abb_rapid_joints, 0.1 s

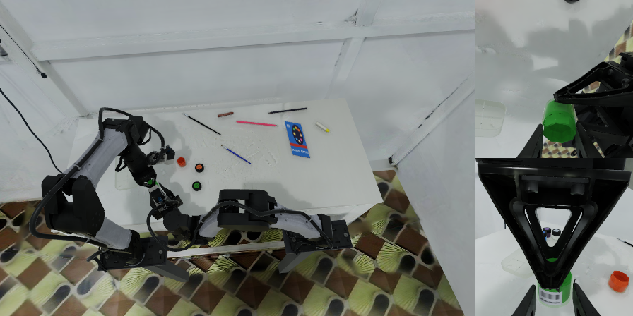R joints 84 140 75 64 54 -1, 195 229 94, 86 51 -1, 51 -86 2, 34. L joints -12 90 69 -82 9 49, 208 241 123, -23 -11 -97, -84 -49 26, 29. Camera -180 -37 959, 48 -2 -88, -8 -100 -2
T_ROB_R: MoveAbsJ [83.6,140.3,75.1,63.8,53.6,-0.7], vmax, fine, tool0;
T_ROB_R: g_MoveTo 33.9;
T_ROB_L: MoveAbsJ [-12.0,89.7,68.8,-81.5,9.2,49.2], vmax, fine, tool0;
T_ROB_L: g_MoveTo 29.2;

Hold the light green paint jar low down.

T_ROB_R: MoveAbsJ [83.7,140.1,75.1,64.2,53.8,-0.6], vmax, fine, tool0;
T_ROB_R: g_MoveTo 0.0;
T_ROB_L: MoveAbsJ [-11.9,89.7,68.8,-81.5,9.6,49.4], vmax, fine, tool0;
T_ROB_L: g_MoveTo 63.7;
